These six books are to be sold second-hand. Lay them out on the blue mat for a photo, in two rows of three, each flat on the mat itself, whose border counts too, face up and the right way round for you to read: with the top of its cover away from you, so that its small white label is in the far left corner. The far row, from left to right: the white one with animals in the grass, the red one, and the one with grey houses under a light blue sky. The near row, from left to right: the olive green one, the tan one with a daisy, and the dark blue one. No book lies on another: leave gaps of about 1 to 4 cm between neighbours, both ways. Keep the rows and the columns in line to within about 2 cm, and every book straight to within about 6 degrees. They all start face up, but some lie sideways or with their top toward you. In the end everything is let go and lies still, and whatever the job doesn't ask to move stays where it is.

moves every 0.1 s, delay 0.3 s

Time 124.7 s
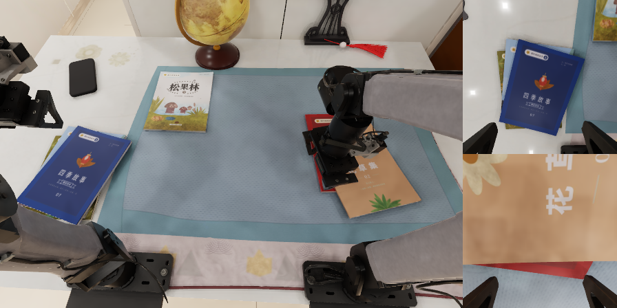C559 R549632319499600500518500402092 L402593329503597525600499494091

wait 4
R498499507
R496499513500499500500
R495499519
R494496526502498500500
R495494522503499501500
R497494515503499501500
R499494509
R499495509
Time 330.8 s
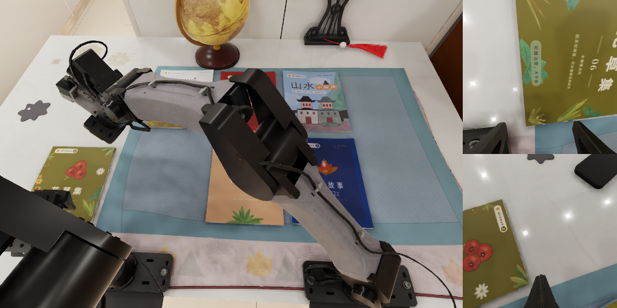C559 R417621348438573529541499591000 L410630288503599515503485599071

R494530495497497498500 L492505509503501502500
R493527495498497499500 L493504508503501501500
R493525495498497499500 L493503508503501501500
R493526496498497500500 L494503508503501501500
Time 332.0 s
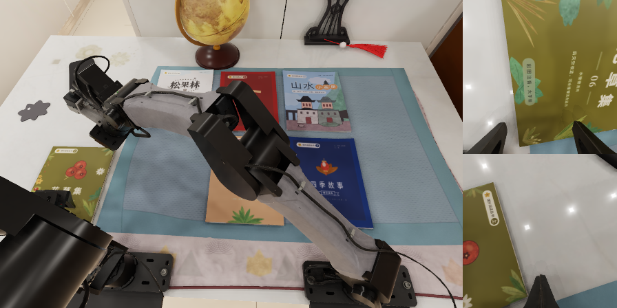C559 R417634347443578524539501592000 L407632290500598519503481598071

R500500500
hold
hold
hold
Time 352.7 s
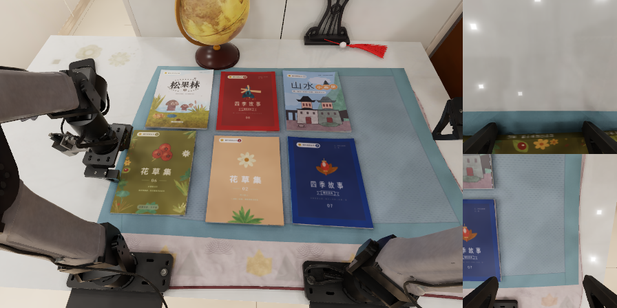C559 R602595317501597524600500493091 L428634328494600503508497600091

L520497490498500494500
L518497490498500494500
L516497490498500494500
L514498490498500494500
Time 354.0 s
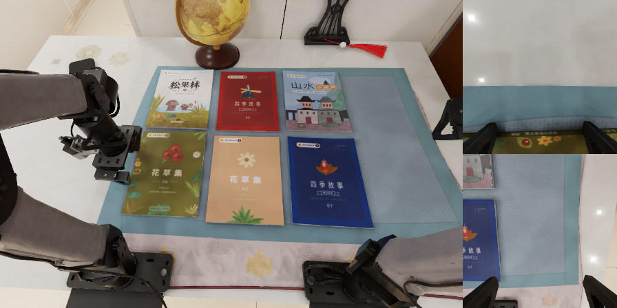C559 R602595317501597524600500493091 L435634326500600502507498600091

L497498503
L497498504
L497498504
L497498504
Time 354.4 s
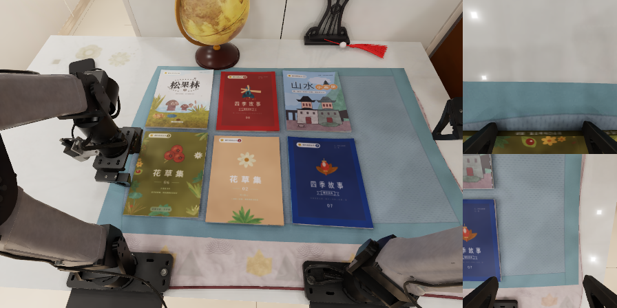C559 R602595317501597524600500493091 L435634325501600500507500600091

L497498504
L498498504
L498498504
L496494504
L494490504
L491482504502502501500
L489475502502504501500
L484469501504514501500
L479467500504523501500
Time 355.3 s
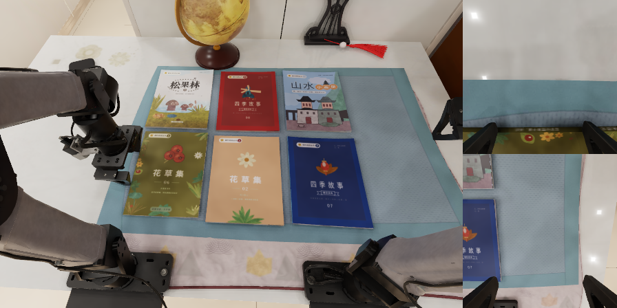C559 R602595317501597524600500493091 L435632326501600500509500600091

L473465498505538502500
L469463498506549503500
L466461499508559505500
L465459500509565506500
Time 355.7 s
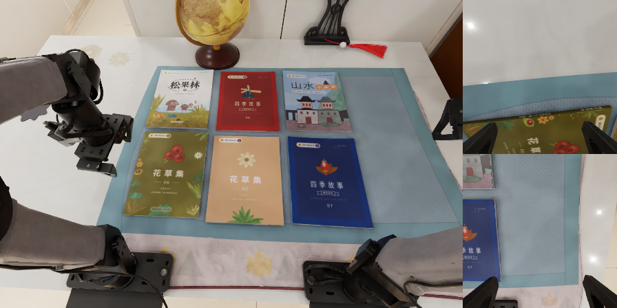C559 R602595317501597524600500493091 L429622327500600505525495597091

L466458502509569507500
L467458503510570508500
L471461503510567509500
L474465503509564509500
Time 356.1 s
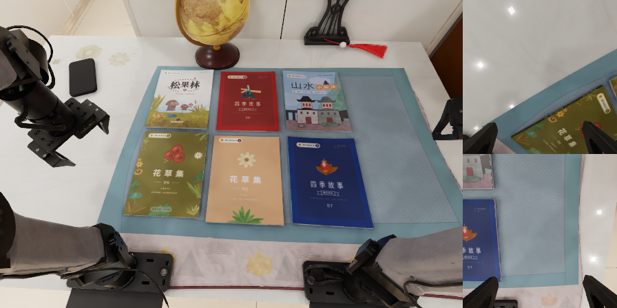C559 R602595317501597524600500493091 L417610327499599512566492575091

L482475504507552507500
L487483506505542505500
L495494506503528502500
L498499506503517500500
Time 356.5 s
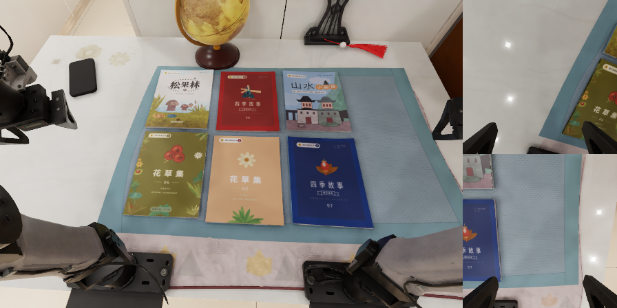C559 R602595317501597524600500493091 L405595327498597522598498518091

L499501506503509499500
L498501507503505498500
L497501507503502498500
L497501508504501498500
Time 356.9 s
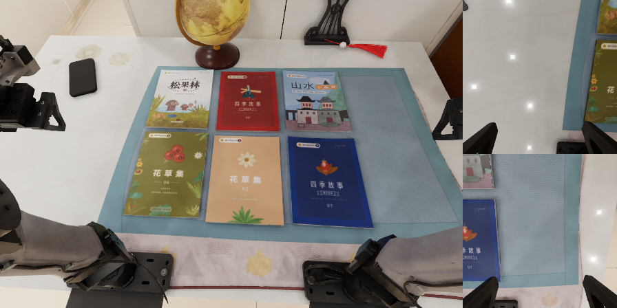C559 R602595317501597524600500493091 L404593326500597522600501496091

L497501507503500498500
L497500507503500499500
L497500506
L497499504
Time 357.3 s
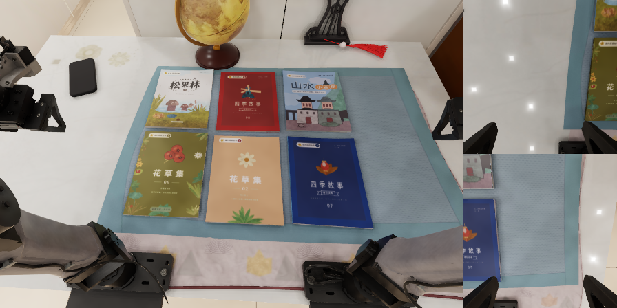C559 R602595317501597524600500493091 L404594326502597523600499494091

L498499503
L498499502
L498499501
hold
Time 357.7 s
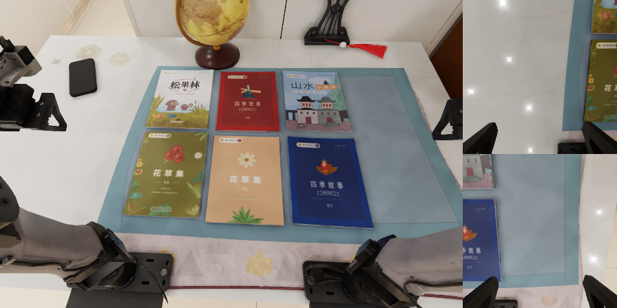C559 R602595317501597524600500493091 L404594327504597524600498494091

hold
hold
hold
hold
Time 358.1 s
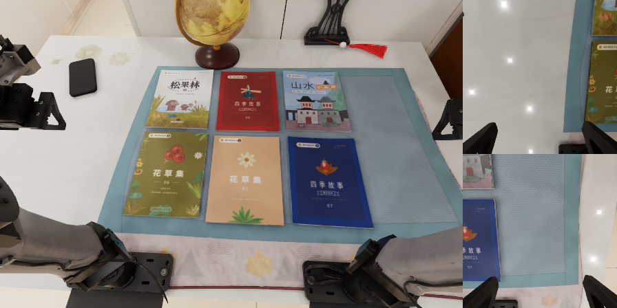C559 R602595317501597524600500493091 L404594328503597524600498494091

hold
hold
hold
hold
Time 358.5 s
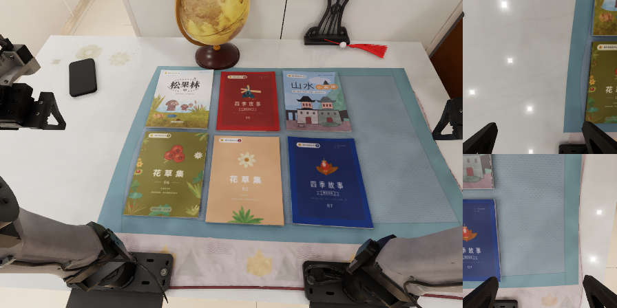C559 R602595317501597524600500493091 L404594328503597525600498494091

hold
hold
hold
hold
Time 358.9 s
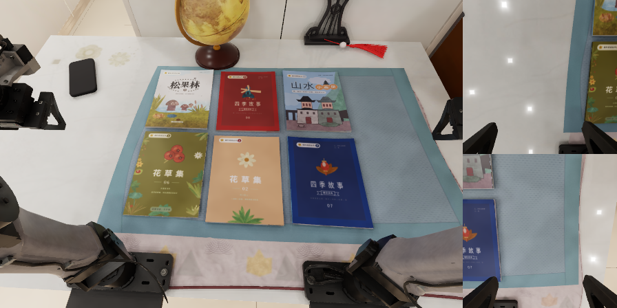C559 R602595317501597524600500493091 L404594328503597525600498494091

hold
hold
hold
hold
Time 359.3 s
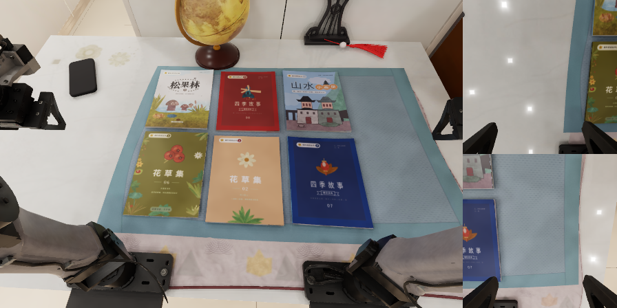C559 R602595317501597524600500493091 L404594328503597525600498494091

done
